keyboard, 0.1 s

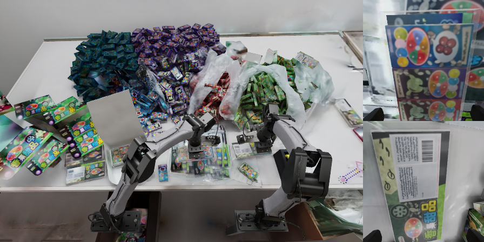R 340 837 428, -4 99 15, -10 -16 98, 91. L 49 852 405, 8 100 5, 7 4 -100, 91. Camera 917, -2 83 56, 100 3 0

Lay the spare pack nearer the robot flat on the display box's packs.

R> r14 s2 k2 e1 j1 L> a16 r8 s6 q5
